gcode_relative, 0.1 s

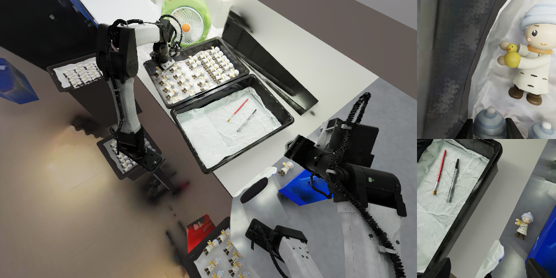R 237 -207 226, 51 30 -81, 10 -95 -29, 70. L 403 495 68, 13 32 -94, -13 -93 -34, 29. Camera -84 -90 721, 38 24 -90, 54 -84 0

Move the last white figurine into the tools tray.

T1 G91 G1 X0.0 Y0.0 Z0.0 A0.0 B0.0 C0.0 S70.2
T2 G91 G1 X0.0 Y0.0 Z0.0 A0.0 B0.0 C0.0 S14.6
